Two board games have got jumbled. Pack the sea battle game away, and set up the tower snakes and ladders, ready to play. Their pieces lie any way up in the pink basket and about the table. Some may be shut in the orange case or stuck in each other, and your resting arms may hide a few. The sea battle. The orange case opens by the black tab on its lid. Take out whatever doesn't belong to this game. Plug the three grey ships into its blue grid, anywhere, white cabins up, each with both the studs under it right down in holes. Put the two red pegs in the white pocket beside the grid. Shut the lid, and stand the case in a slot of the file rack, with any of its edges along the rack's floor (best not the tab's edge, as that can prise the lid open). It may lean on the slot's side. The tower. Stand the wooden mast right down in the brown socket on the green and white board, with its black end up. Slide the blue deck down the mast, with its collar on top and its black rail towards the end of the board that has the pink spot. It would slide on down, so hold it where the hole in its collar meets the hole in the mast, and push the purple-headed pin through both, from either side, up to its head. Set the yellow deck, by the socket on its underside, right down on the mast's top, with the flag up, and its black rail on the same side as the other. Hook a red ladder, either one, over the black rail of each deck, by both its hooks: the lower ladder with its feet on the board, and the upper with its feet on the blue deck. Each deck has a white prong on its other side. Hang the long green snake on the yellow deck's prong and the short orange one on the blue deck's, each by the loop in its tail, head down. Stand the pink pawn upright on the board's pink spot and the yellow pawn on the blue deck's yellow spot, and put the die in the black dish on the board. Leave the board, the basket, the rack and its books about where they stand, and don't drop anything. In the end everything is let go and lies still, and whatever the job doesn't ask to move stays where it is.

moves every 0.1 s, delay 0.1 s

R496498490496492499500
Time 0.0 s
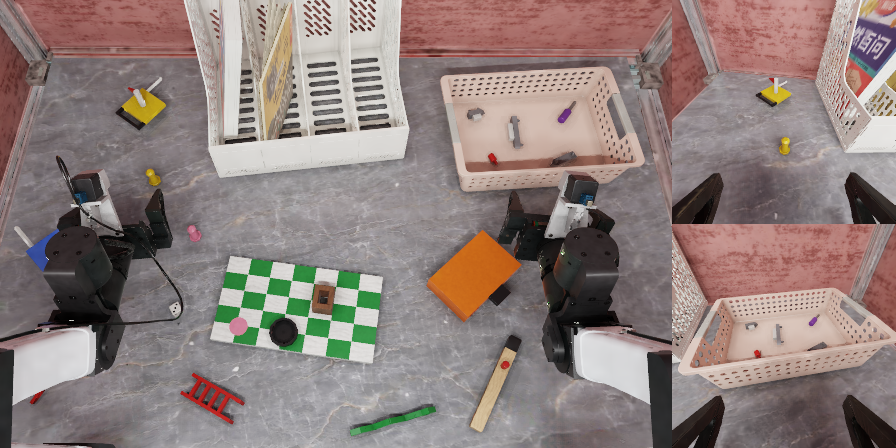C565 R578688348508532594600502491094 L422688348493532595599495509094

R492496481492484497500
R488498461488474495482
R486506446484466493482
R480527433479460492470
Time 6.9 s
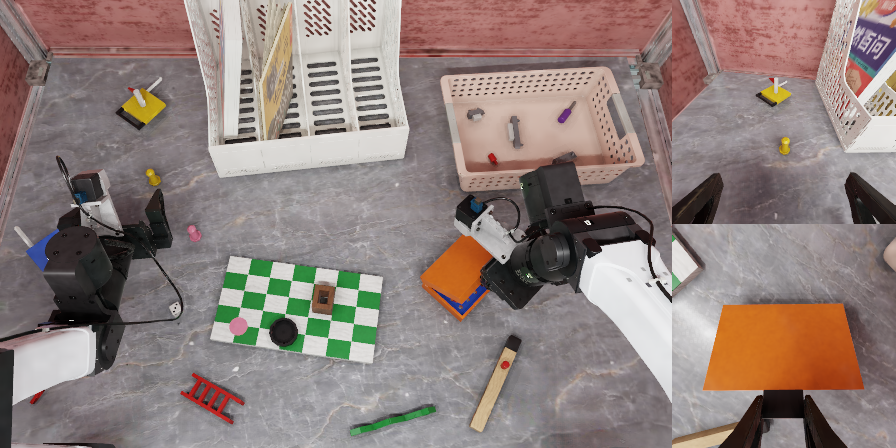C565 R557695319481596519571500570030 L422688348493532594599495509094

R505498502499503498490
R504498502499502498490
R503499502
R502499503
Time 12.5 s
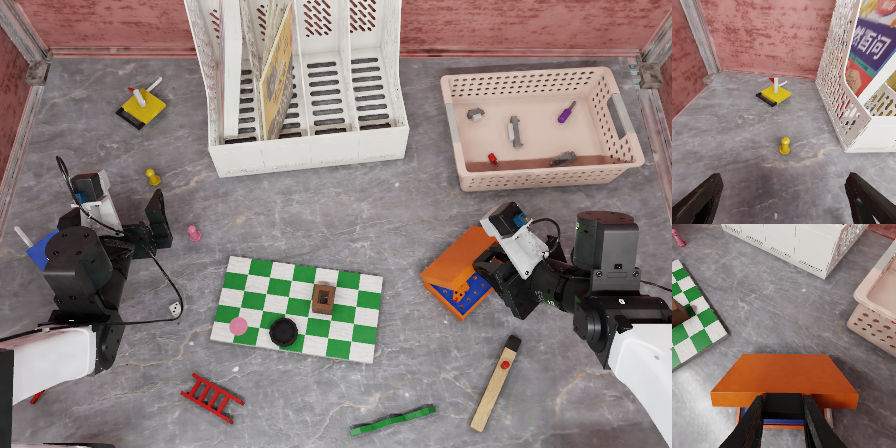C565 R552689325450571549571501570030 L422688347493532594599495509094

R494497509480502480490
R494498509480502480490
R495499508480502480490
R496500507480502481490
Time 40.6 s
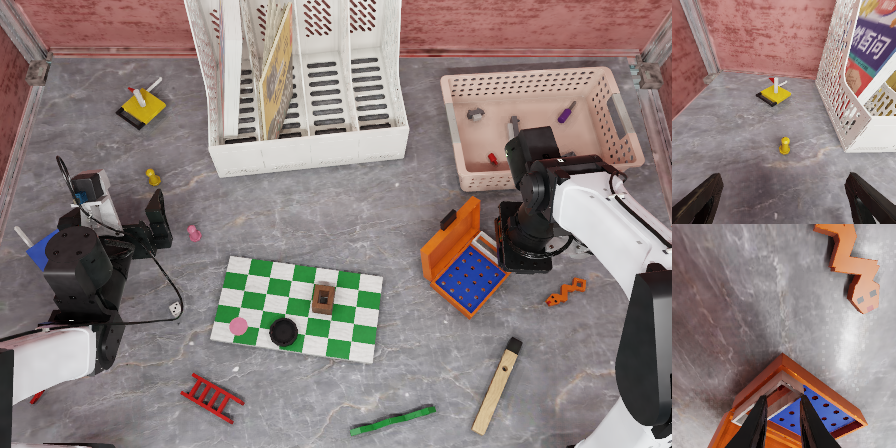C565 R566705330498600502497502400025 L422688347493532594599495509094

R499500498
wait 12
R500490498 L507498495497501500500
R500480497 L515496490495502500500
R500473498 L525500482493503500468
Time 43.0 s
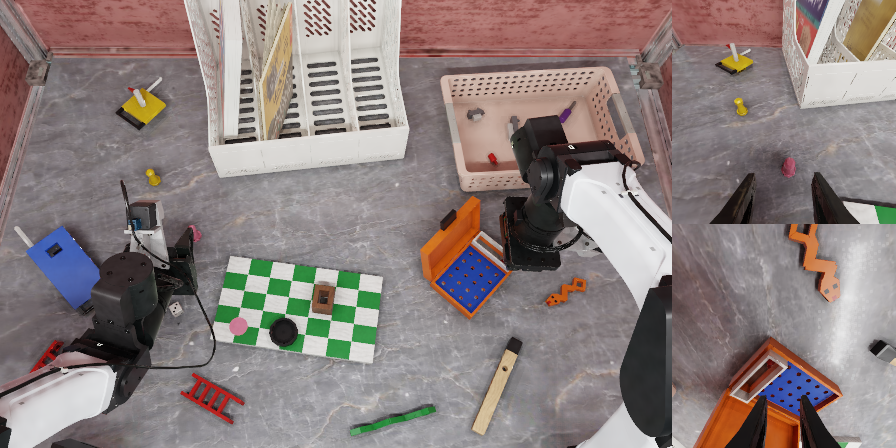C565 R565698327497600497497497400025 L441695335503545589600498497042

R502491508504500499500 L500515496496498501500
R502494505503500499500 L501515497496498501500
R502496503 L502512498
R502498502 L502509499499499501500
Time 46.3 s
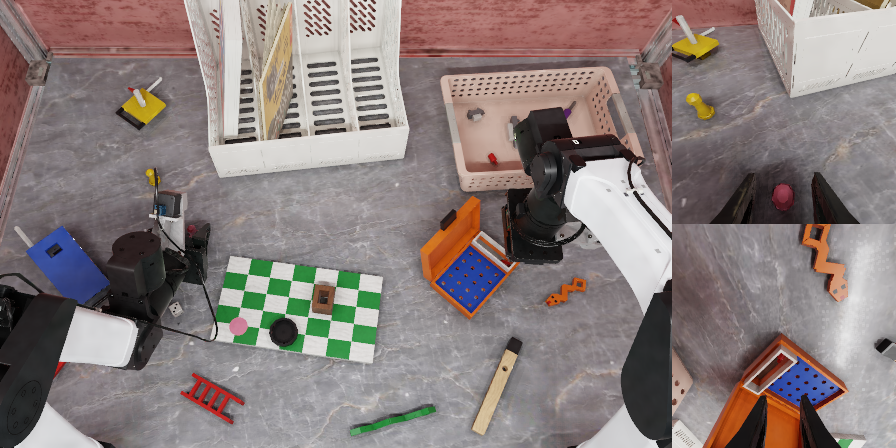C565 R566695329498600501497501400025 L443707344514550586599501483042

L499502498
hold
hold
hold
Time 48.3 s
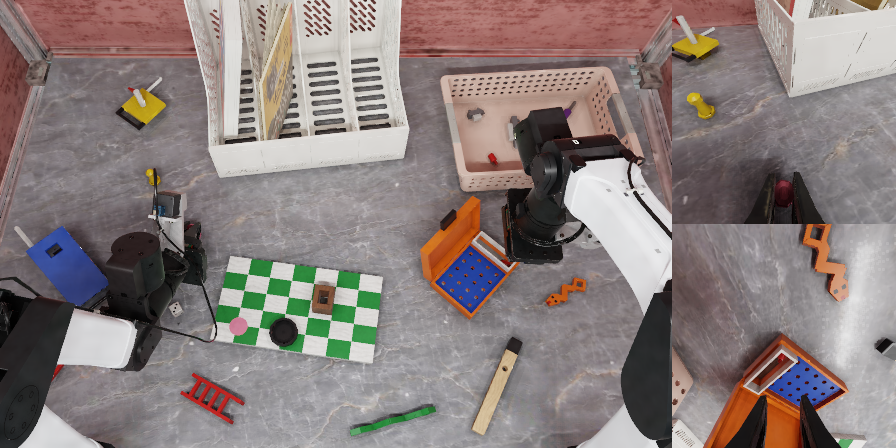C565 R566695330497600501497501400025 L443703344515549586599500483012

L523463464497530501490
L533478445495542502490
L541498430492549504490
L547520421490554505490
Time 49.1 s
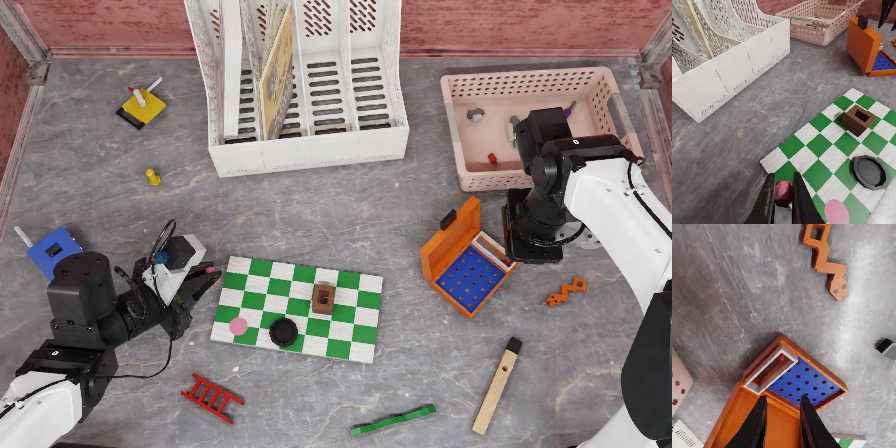C565 R566695330497600501497501400025 L461691315570547553559504419012

L520538460495527499490
L512527474496517499490
L508512485500511498490
L506499494503508498490
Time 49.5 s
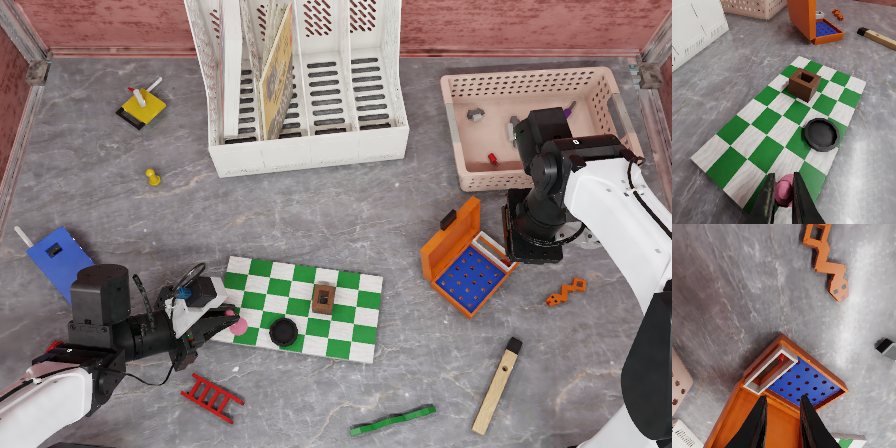C565 R566695330497600501497501400025 L464701306578551537543499410012

L505499495502506498490
L504501494499505498490
L504502494498504499490
L503502495498503499490
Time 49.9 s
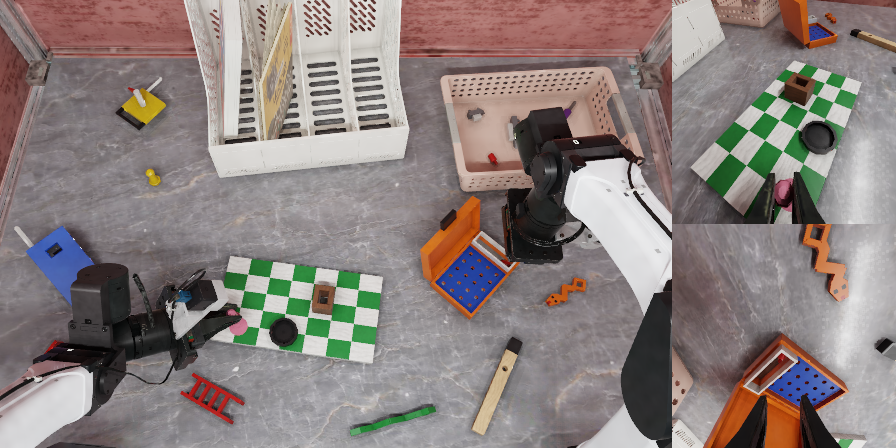C565 R566695330497600501497501400025 L465700306580549535540502408012

L502502496
L501502497
L501502498
hold
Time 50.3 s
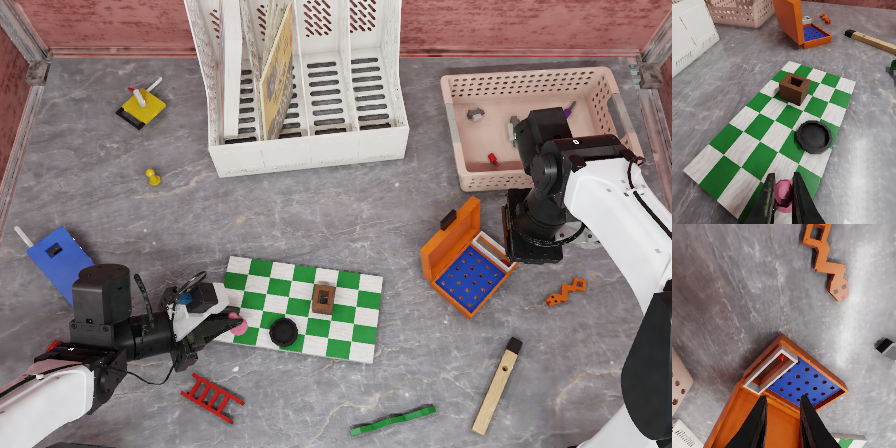C565 R566695330497600501497501400025 L466701305581548534538501407012

hold
hold
hold
L500501502501500498490
L500503502502500496490
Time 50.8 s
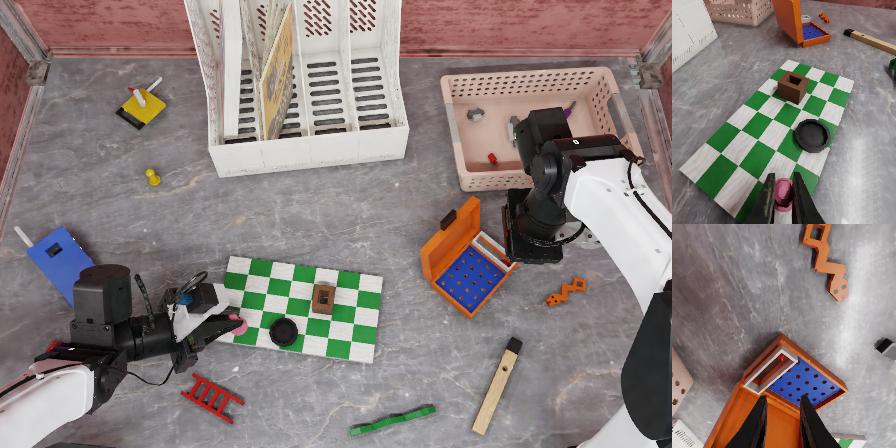C565 R566695330497600501497501400025 L466701305581549533538500407012

L500505502503500494490
L500505501505500493490
L500505501505499494490
L500504502505499495490
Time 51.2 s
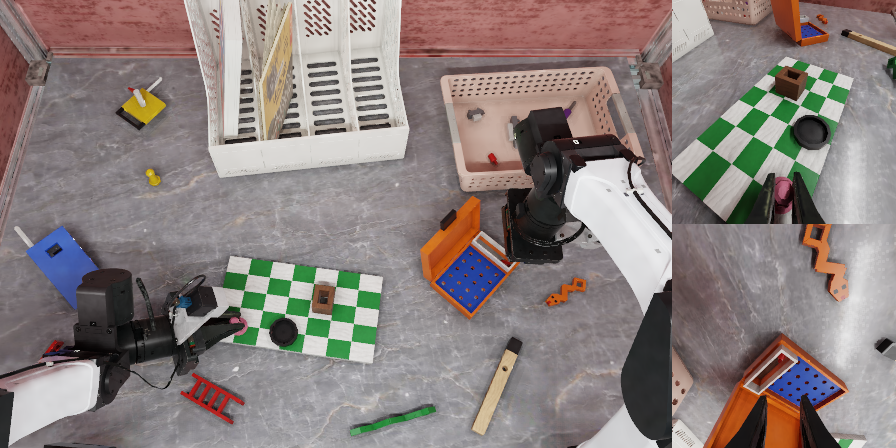C565 R566695330497600501497501400025 L466705304583545532537497407012

L500500504505499496490
L498501503503499498490
L497501502
L497501501
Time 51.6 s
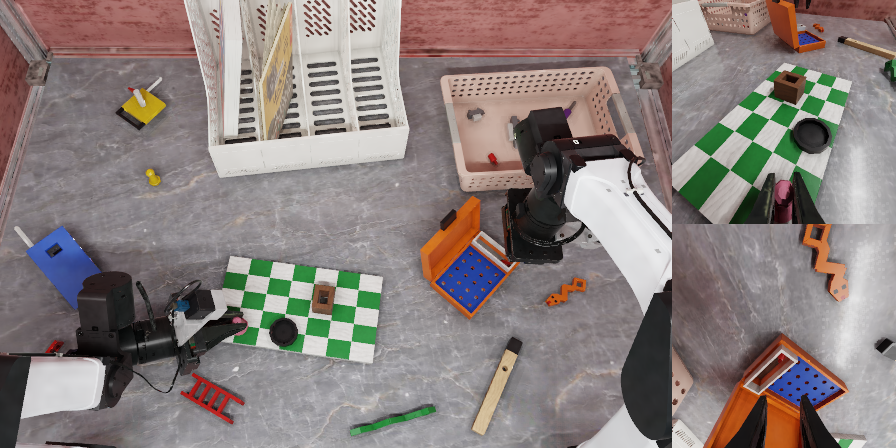C565 R566695330497600501497501400025 L466705305585541532536499407012

L498501500
L498501500
L498501500
L498501501
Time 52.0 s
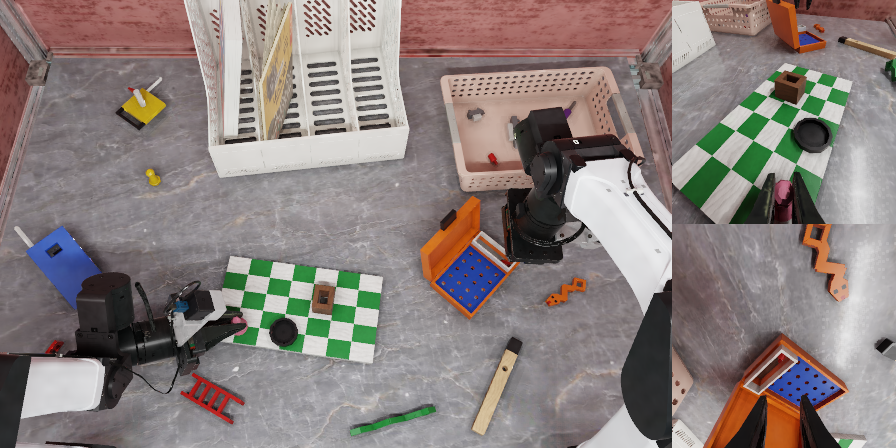C565 R566695330497600501497501400025 L466705305585540533536500407012

L498501501
hold
hold
L500501500499499501515
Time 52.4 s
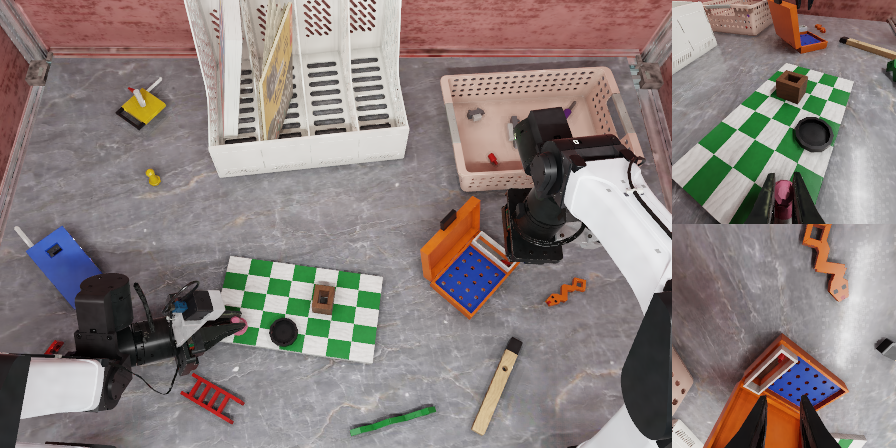C565 R566695330497600501497501400025 L466705305585540534537500407012

L500501500499499501515
L500501500499499501513
hold
hold
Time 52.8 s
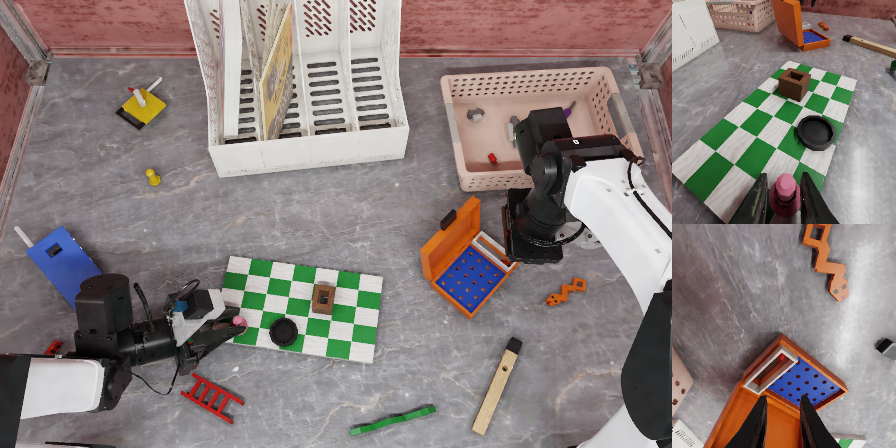C565 R566695330497600501497501400025 L465705305584541535538500408025

hold
hold
hold
hold
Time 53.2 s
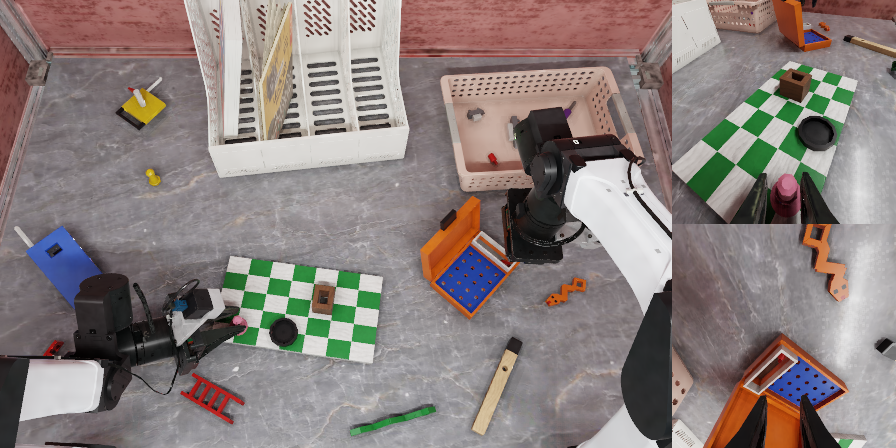C565 R566695330497600501497501400025 L465705305584541535538500408025

hold
L497496497
L493491495
L490487494
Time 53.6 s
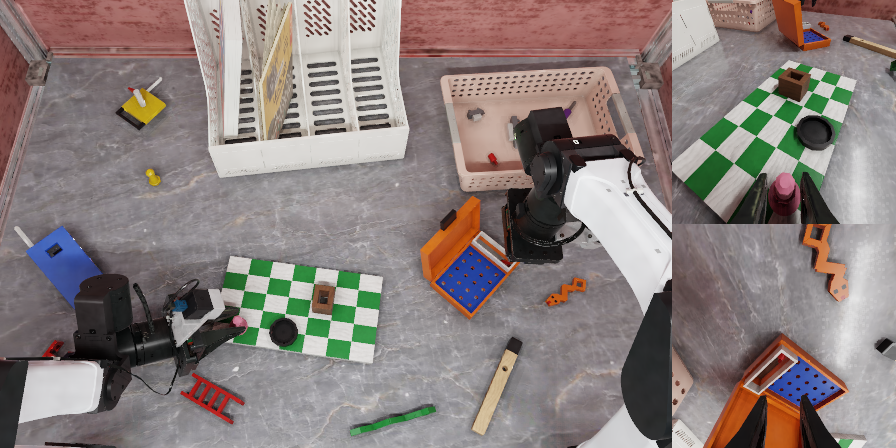C565 R566695330497600501497501400025 L465704305584542535539499408025

L489486493
L490488491498503499500
L491488492497504499500
L489488493495503504500
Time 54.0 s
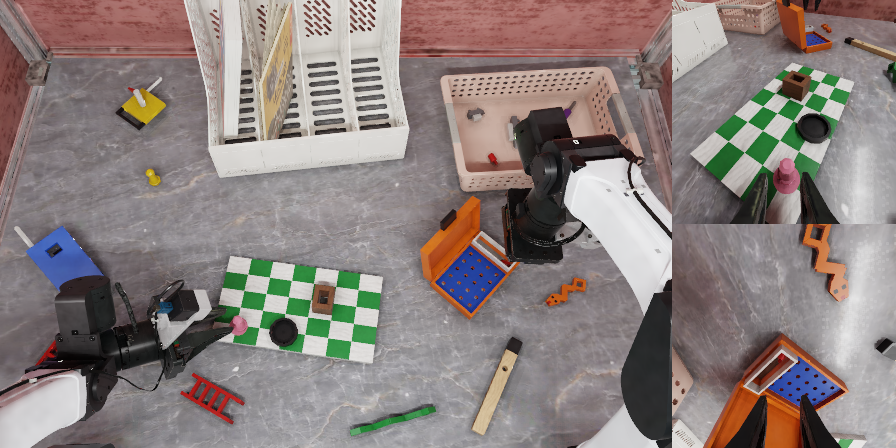C565 R566695330497600501497501400025 L461700304582543537541500409025

L487487493493502509500
L482488497489501518505
L476493499484498527505
L471501500478496535509
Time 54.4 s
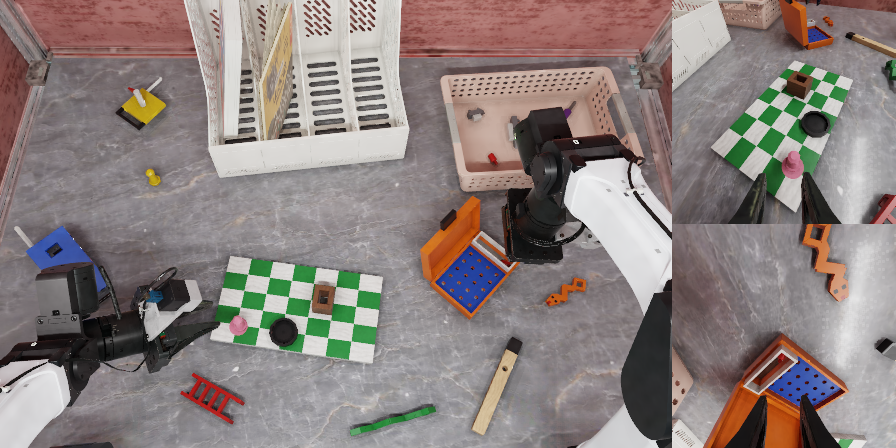C565 R566695330497600501497501400025 L456694306576555535541501409028

L468506498475495539508
L467511497474495542511
L464515499473494544508
L464517500474493544506
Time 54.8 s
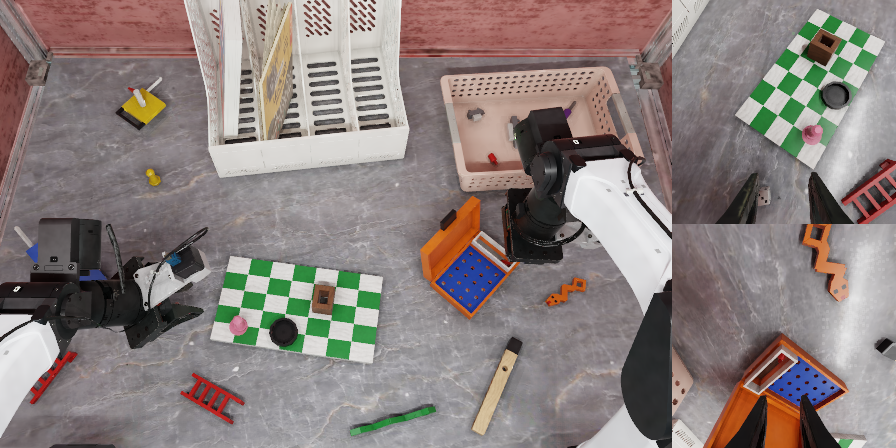C565 R566695330497600501497501400025 L449693309548585523544500410040

L464517502475492543500
L467517501479493539500
L471517500482493534500
L477512497488495524500
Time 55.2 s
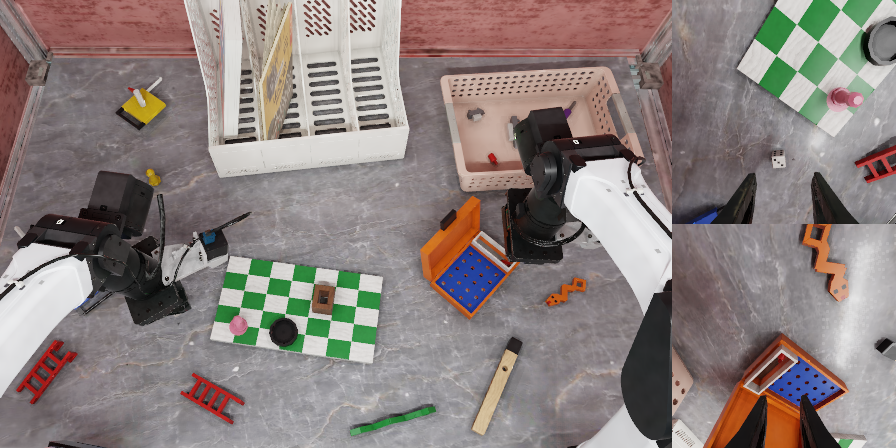C565 R566695330497600501497501400025 L443698312513599506547499412042

L483505497493496515500
L488500497497497508500
L493498500498498505500
L496498501498499503500
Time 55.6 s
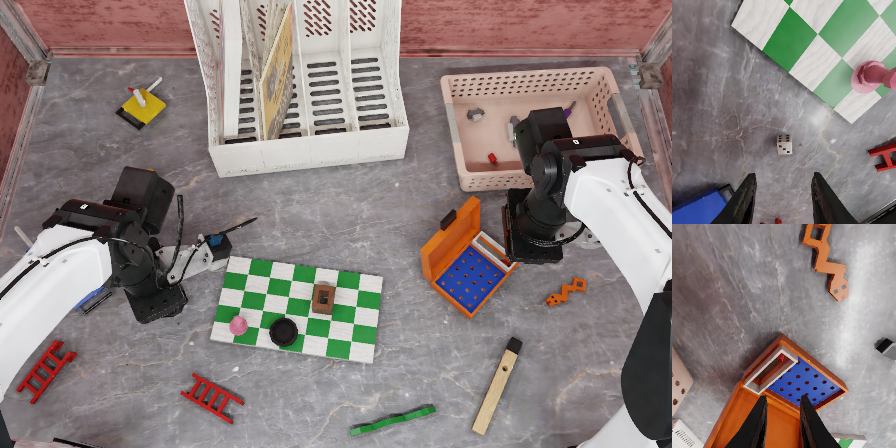C565 R566695330497600501497501400025 L439700311501600501550500413042

L497498501
hold
hold
L499501499
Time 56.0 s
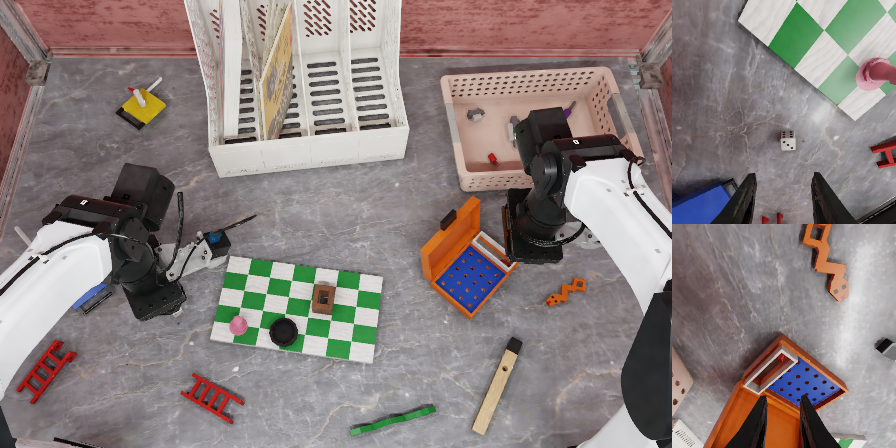C565 R566695330497600501497501400025 L439699311500600500550500414042

L500501500
hold
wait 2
L501510501501497499500
L503520500501495499500
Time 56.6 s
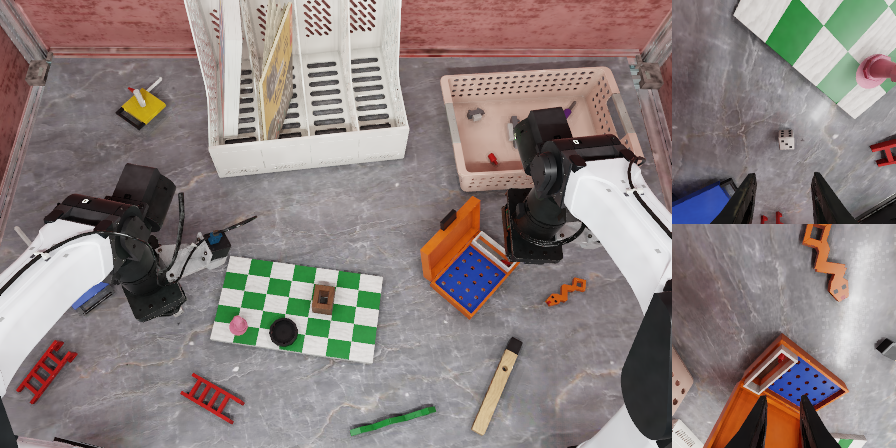C565 R566695330497600501497501400025 L439700311499600499551500414042

L503527500501495499500
L502529498500496500500
L503525500
L502522501
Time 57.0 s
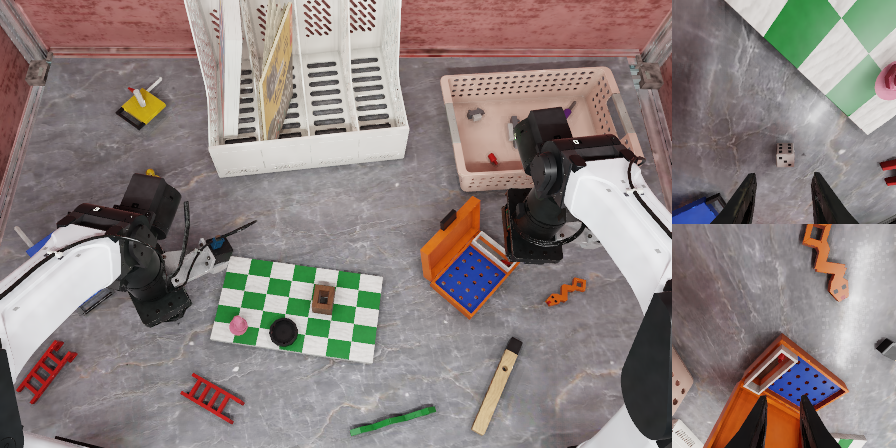C565 R566695330497600501497501400025 L439707311499600498554499416042

L502516501
L501510500
L501506500
L501505498
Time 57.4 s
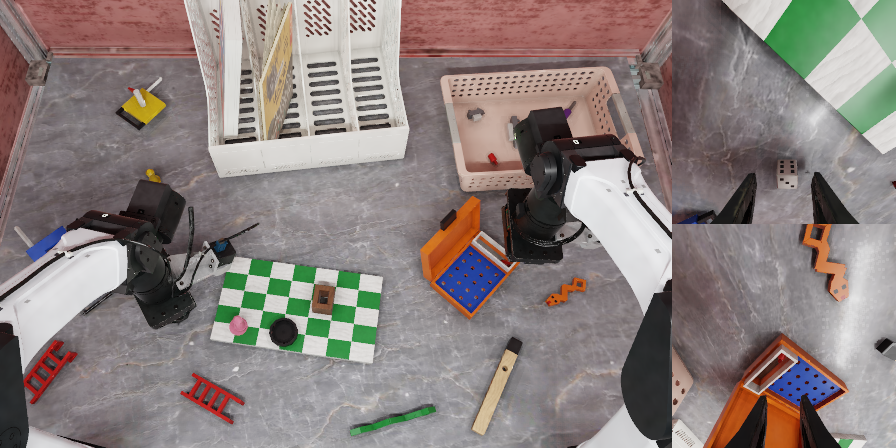C565 R566695330497600501497501400025 L439710312499600500555500416042

L500505497
L500505496
L500504497
L500502498
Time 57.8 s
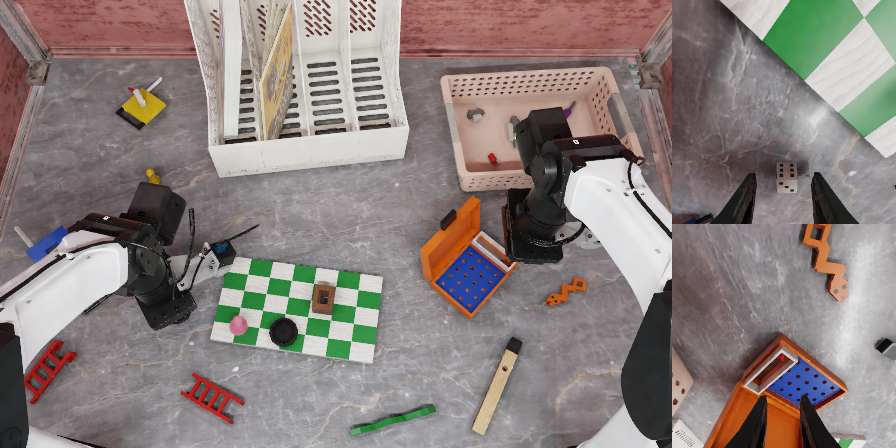C565 R566695330497600501497501400025 L439711311499600500555500416042

hold
hold
hold
L500499500500500500460
